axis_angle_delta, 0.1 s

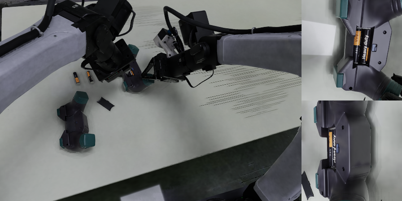R 405 -172 59, 32 56 -77, 13 -83 -55, 44. L 408 -89 91, 23 -38 -90, 23 -87 43, 12. Camera 56 -9 562, 46 -24 -86, -25 -96 14

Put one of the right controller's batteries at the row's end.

right position: 0.0 0.0 0.1; rotation: -0.87 -0.38 0.32 0.2; gripper: 3.2
left position: 0.0 0.0 0.0; gripper: 1.1
